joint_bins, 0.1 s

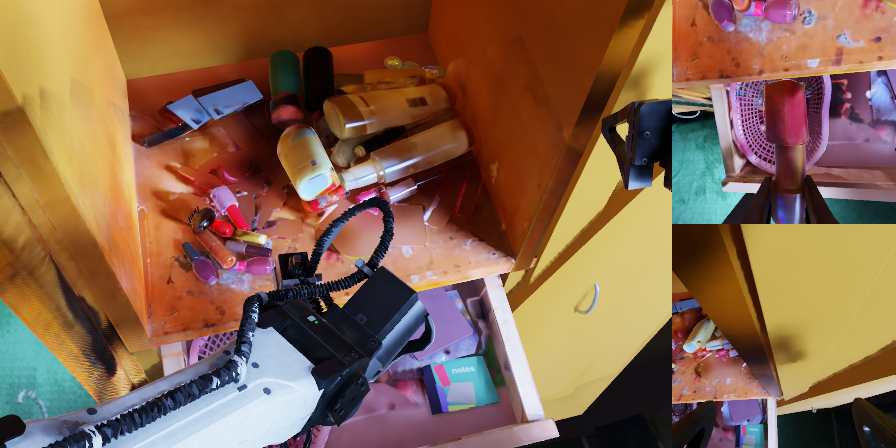R joints -18 52 65 -49 -17 -10, 273 -272 302, 83 2 -56, 1 -100 -3, 94. L joints -53 80 44 -43 -28 -49, 212 74 61, 47 14 -87, 1 -99 -15, 22. Camera -59 75 705, 56 -10 -82, -18 -98 0

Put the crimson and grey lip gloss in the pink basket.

128 128 128 128 128 128 255 127 145 116 158 125 130 51
